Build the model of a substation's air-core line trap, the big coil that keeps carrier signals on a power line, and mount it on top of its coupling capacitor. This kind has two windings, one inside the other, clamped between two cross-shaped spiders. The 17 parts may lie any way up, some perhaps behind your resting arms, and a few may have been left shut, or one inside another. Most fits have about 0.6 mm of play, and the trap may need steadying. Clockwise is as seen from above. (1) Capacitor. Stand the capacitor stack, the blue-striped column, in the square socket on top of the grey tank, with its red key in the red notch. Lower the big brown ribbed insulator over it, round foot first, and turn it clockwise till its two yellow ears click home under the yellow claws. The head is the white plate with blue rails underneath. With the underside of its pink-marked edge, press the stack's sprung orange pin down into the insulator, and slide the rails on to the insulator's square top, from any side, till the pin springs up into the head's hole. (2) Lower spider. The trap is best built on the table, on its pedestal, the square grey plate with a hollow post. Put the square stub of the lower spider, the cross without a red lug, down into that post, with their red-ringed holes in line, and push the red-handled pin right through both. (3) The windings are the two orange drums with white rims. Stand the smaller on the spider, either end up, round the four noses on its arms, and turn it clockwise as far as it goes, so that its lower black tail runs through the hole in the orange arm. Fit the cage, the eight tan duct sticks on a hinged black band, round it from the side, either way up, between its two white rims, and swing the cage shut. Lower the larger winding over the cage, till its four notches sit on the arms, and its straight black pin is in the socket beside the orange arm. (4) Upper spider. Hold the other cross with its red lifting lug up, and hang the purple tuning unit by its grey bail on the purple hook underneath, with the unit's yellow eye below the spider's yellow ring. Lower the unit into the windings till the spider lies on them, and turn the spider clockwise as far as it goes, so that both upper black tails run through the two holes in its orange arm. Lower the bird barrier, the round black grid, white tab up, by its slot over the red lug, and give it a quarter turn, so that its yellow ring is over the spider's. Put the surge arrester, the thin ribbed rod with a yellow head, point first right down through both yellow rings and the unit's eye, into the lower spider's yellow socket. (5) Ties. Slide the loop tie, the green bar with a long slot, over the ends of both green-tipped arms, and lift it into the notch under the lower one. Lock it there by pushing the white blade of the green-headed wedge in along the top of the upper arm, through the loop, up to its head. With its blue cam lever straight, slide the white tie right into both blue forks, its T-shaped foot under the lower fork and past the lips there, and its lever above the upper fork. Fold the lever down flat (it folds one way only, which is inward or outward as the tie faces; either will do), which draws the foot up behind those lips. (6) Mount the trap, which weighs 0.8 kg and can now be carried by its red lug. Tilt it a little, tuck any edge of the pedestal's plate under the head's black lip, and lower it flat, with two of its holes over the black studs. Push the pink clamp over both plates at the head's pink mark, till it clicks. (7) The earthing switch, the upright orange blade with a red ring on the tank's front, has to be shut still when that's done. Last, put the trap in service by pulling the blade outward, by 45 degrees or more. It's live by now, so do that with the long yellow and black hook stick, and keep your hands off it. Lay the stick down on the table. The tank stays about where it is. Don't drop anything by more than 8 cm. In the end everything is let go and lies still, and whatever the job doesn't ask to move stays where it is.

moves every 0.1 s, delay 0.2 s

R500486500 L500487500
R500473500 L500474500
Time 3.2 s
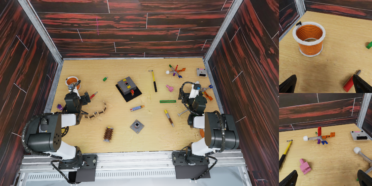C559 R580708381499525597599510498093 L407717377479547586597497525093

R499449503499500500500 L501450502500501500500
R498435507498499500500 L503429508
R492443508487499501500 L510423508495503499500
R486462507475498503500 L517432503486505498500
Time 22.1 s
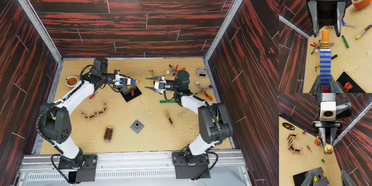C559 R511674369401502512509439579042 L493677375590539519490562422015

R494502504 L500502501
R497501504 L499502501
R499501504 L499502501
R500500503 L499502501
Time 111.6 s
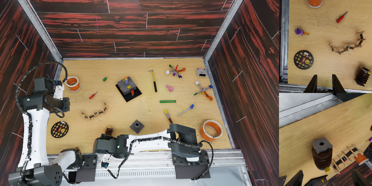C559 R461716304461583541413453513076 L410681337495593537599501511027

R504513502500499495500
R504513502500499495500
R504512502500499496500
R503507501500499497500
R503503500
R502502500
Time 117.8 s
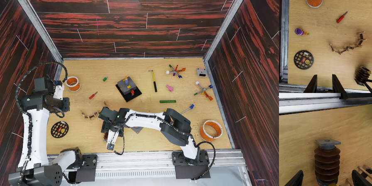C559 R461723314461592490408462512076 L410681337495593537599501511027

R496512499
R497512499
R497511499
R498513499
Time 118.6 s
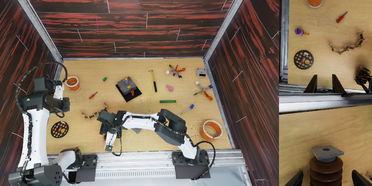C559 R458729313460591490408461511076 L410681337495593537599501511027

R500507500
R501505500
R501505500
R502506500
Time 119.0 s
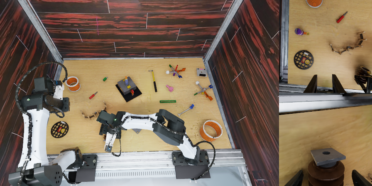C559 R457730313460591490408461511076 L410681337495593537599501511027

R502506500
R502506500
R502506500
R502506500
R502505500
R502505500
R502504500
R502504500
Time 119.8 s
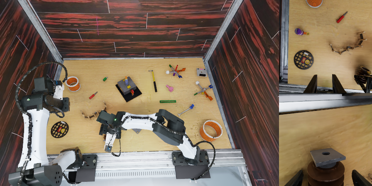C559 R457730313460591490409461512076 L410681337495593537599501511027

R502504500
R502504500
R502504500
R502504500
R502504500
R502503500
hold
R501502500500500499460
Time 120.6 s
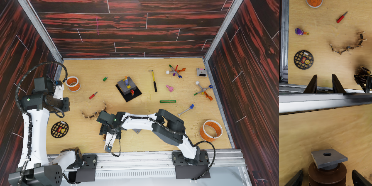C559 R457731313461591490408462513076 L410681337495593537599501511027

R501502500500500499460
R501501500500500499460
R501501500500500499460
R501501501500500499460
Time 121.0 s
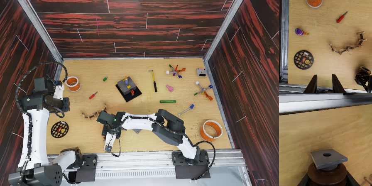C559 R457731313461591490408462513049 L410681337495593537599501511027

R501501500500500499460
hold
hold
hold
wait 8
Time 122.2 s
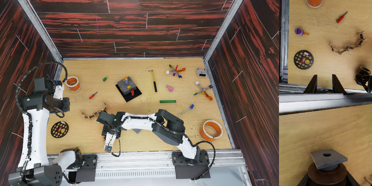C559 R457731313461591490408462513050 L410681337495593537599501511027

hold
R501496500 L504495504503504498536
R500492500 L509489509505508497536
R500482500 L516485518510514496518
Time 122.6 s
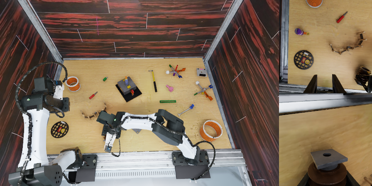C559 R457731313461592490408462513050 L410681337495593537599501511035

R500473500 L521481526514518495500
R497459504500501503490 L523480531517521495500
R494447508500501505490 L525479533518523495500
R494451508500501506490 L520482527515518497500
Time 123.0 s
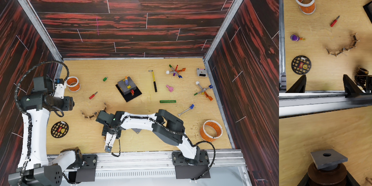C559 R458730312465593489407466513050 L413679340502591542600497501062

R495446510500503507490 L519482525514517497500
R500442511498504508490 L518482524515516498500
R500435514498505510490 L519481524515517498500
R500428519497506513490 L522479526518519498500
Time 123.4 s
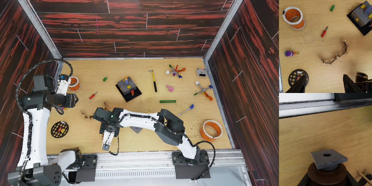C559 R457722313465593488407467514050 L418676346513585551599495485062

R501426521496507515490 L525478527519521497500
R501441514496505513490 L520482522516517498500
R503446514495506514490 L521482521516518498500
R503449514495506515490 L523482520517520498500
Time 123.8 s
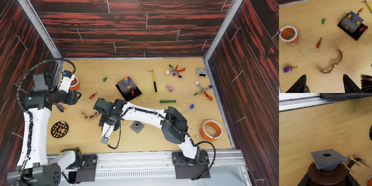C559 R457710320460591489410463521050 L423672352522577559595496469062

R503445518494508517490 L527480521520522498500
R503441524495509520490 L529480520521524499500
R503438528495510522490 L530479518522524499500
R503437530495510525490 L530477517523524499500
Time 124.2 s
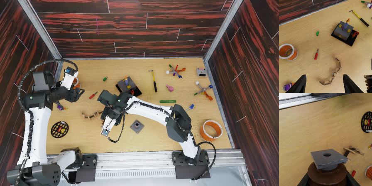C559 R460703325454588487414460531050 L428668357533569565589501454062

R499447521497507521490 L523482513518519499500
R500449522497507523490 L522482511518518500500
R500449524497508524490 L522481510518518500500
R500451521498506523490 L520484508516516500500
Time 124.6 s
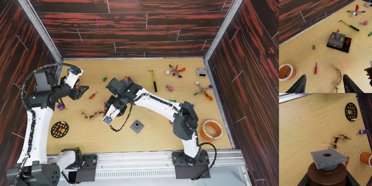C559 R462694335443581489424452543050 L434663360545558568579510440062

R501446528499508526490 L522483507518518500500
R502442532499508528490 L524482507520520500500
R500448523501505525490 L520485505516516500500
R499447524502505525490 L521483504518517500500
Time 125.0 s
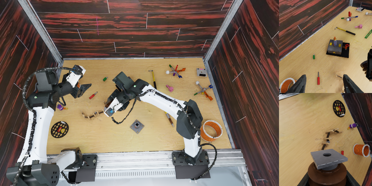C559 R464690343433573491435447554050 L439659362553549569571519432062

R499447522502504525490 L523481502520518500500
R501445526502505527490 L527480501522521501500
R503443529503506529490 L528479500524522501500
R504442530504506529490 L528478498525522501500
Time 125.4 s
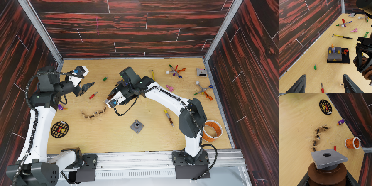C559 R466687351423564494447442562050 L444656364562540567561530426062

R502441527505504529490 L527480497525521501500
R499439525506503530490 L525482496523519501500
R499439524507502530490 L523484496521518501500
R500440524507501531490 L520488498517514501500
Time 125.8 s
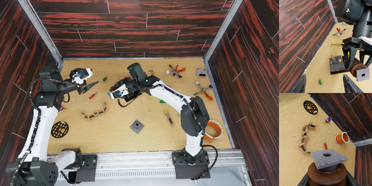C559 R468683361414550500464438570050 L451651364573529562546546424062

R501440525507501533490 L518491500513511500500
R501441523507499534490 L513495500509508500500
R500445521506498533490 L509497499507505500500
R500453513507497526490 L505498499505504499500
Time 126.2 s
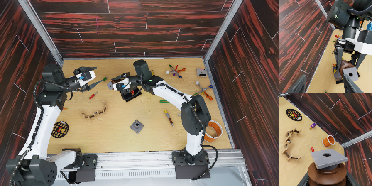C559 R468676369405531505482434573050 L456648364579522557537556426062

R501452505507496522490 L504498498504504499500
R502450500508496519490 L504497498503503499500
R503450499509496517490 L504497498503503500500
R504456500508497515490 L503498498503503500500
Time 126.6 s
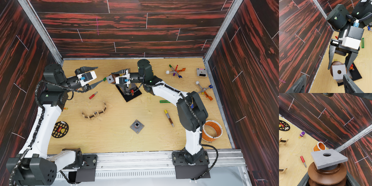C559 R466671375401513505495434575050 L457648364580521556536558427062

R505462500508498512490 L503498498503503500500
R506462500509499510490 L503498498502503499500
R506461500509499509490 L503498498502503499500
R506460500510499509490 L503498498502503499500
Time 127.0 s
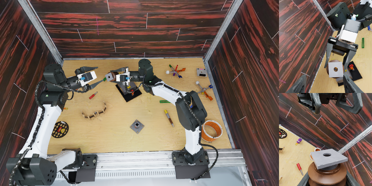C559 R465667375400505503499435576050 L457648364580521556536559427062

R506458500510499509490 L503498498502503499500
R506460500510500508490 L503498498502503499500
R507464500510500508490 L503498498502503499500
R507466500510500507490 L503498498502503499500
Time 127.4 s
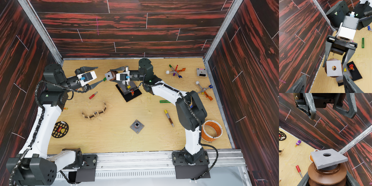C559 R465665375400503502499435576050 L457648364580521556536559427062

R507467500510500507490 L503498498502503499500
R507467500510500507490 L503499499502503500500
R507467500510500507490 L502500499
R507467500510500507490
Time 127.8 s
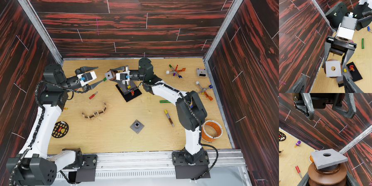C559 R465664375400503502500436576050 L457648364581520555535559428062

R507467500510500507490
R507467500510500507490
R506469499510500507490
R505474497508500506490
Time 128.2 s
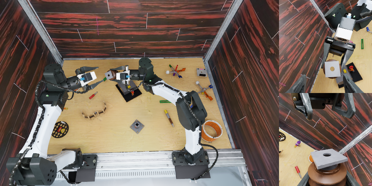C559 R466663375400502502500435576050 L458648363582519555534560427062

R503479496506500504490
R502482496505500503490
R502483496504500503490
R502484496504500503490
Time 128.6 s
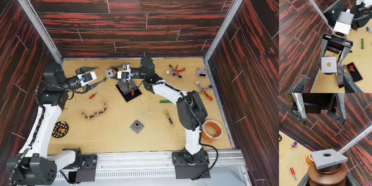C559 R466660376400499502502432573050 L458648363582520554534560428062

R503484496504500503490
R503485496504500502490
R503485496504500502490
R503485496504501502490
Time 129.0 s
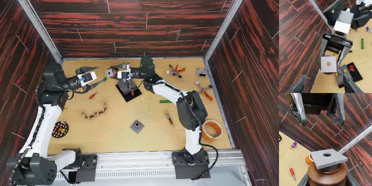C559 R466660376400499502502432573050 L458648363582520554534560428062

R502485496504501502490
R503485496504501502490
R503485496504500502490
R503485496504500502490
R502485496504500502490
R502485496504501502490
R503485497504501502490
R503486496504501502490
R502486496504500502490
R503486496504500502490
R503486496504500502490
R503486496504500502490
R503486497504501502490
R503486497504501502490
R503486497504501502490
R502486496504500502490
R502486496504500502490
R503486496504500502490
R502486496504500502490
R502486496504500502490
R503486497504501502490
R503486496504501502490
R502486496504500502490
R502486496504500502490
R502487497503500502490
R502487497503500502490
R502487497503500502490
R502487497504501502490
R502487497503501502490
R502488497503500502490
R502490497503500502490
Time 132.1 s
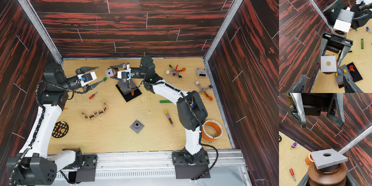C559 R466659375400498502502431573050 L458648363582520554534560428062

R501491498503500501490
R501491498
R502492498
R502493498
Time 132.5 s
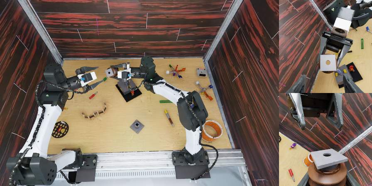C559 R466658375400498501503431572050 L458648363582520554534560428062

R502494498
R502494498
R502494498
R501494498
R501496498
hold
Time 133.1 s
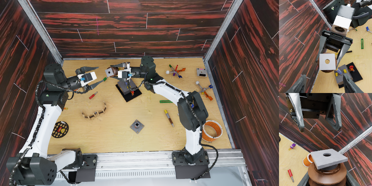C559 R467657375400497501503430571050 L458648363582520554534560428062

hold
R500502500
R500502500
R500502500
R500502500
R499502500
R500502500
R500502500
R500502500
R499502500
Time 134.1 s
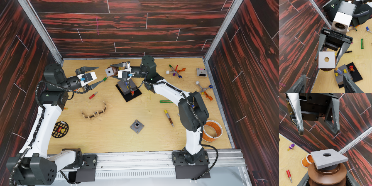C559 R467656374400497501503429570050 L458648363582520554534560428062

R500502500
R500502500
R500502500 L503500501
R500502500 L506501501500499500500
R500502500 L505501502
R500502500 L504502504
R500502500 L503503506500496500500
R499502500 L504503507499496500500
R500502500 L504503507499496499500
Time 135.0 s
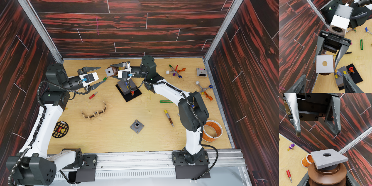C559 R467656374400497501503429570050 L460648363583519553532561428062

L504502509499496499500
R500502500 L503502508499496499500
R500502500 L503502509499496499500
R500502500 L503502509499496499500
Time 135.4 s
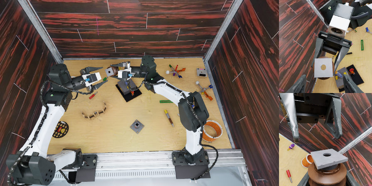C559 R467656374400497501503429570050 L463649364583519553532562428062

R499502500 L502501508499496500500
R500502500 L503501508499497500500
L503501508499496499500
R500502500 L502499507499497499500
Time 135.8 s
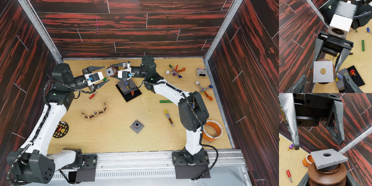C559 R467656374400497501503429570050 L465649365582519553532561428062

R500502500 L503498508500497499500
L503499508500497499500
L503498508500497499500
L502497508500496499500
